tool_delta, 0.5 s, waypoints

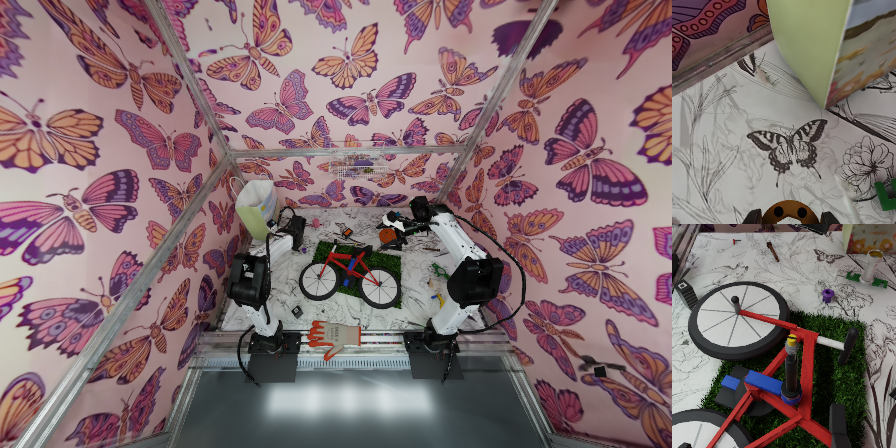R 172 623 448, -88 48 -1, -2 -1 100, 93. L -296 751 519, -66 63 41, 56 6 82, 28. Camera 883, -1 77 64, 100 2 0

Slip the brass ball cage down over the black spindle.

R500500500500500500500 L514532429487502506472
